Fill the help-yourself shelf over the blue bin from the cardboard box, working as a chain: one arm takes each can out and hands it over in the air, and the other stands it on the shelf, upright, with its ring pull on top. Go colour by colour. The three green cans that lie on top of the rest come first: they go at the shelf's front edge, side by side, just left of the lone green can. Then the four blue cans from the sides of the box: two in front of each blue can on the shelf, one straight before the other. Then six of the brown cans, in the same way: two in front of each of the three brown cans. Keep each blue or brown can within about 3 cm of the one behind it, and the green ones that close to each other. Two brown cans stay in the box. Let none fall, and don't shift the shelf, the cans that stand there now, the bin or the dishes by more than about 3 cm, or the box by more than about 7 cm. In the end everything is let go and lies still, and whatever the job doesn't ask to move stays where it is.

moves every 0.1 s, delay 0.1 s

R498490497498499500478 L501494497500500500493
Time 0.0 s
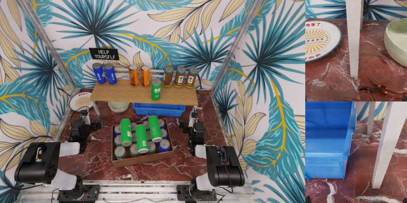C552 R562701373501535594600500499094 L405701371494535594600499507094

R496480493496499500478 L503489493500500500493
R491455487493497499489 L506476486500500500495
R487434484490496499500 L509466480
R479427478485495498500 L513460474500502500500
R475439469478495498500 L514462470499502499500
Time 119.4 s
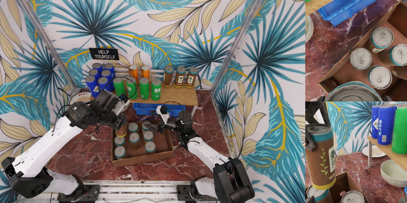C552 R495660348405504531531505595085 L465653344533583545580501439056

R486484508506501502500 L530478542510546485490
R488484507505501502500 L528478517509534487490
R489483505505501502500 L528476502508525487490
R492483504505500502500 L525477497508517487490
R494484503505500502500 L522479500507512488490
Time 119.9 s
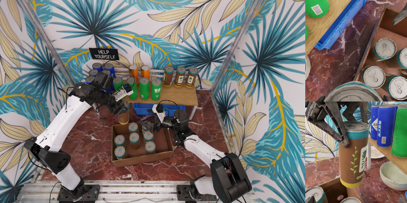C552 R491659350405504532532505595085 L466653358549582530554499416056

R496485502505500502500 L520479503507510488490
R496485502505500502500 L519479504507509488490
R496485501505500502500 L518480505507507489490
R496485501505499502500 L517482505506505490490
R496487501504499502500 L513486506505504492490
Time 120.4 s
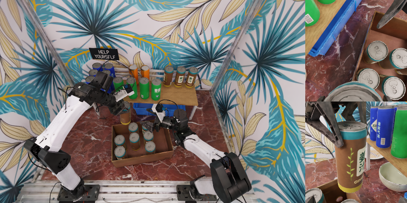C552 R490658350405504532533504594085 L469651357555579528548498412056

R497491501503500501500 L509489505504502494490
R498497500 L506493504503501496490
L503497502
hold
hold
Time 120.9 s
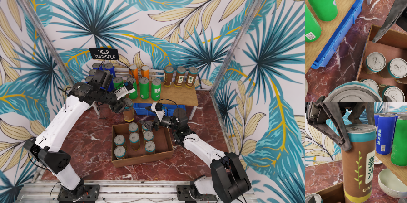C552 R489656350405501532532501595085 L472647358560574530546499411056

L499502499
L499502499
L499502499
L499502499
L499502499
L499502499
L499502499
L499502499
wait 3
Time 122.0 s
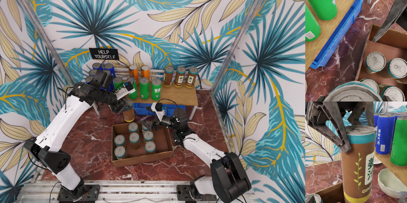C552 R489656351405501532532501595085 L472648358560574529546498411056

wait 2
R490503503500500501500
R480505507500500502500
R463507513500499503500
R452504518500500505500
R453497519501501505500
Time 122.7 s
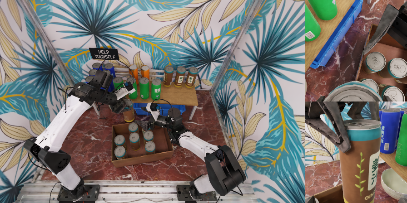C552 R481659353405502530531503595085 L472648358560574530546498411056

R459491517502502505500
R473488514502503504500
R482489511502503504500
R491494507501502503460
R496497504500502502460
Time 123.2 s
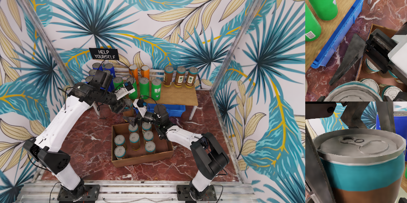C552 R467659358405500531531502595076 L472648358560574530546499411056

R498498502500501502477
R499497501500501502488
R499497501500501502488
R499497501500501502488
R499497501
R499497501
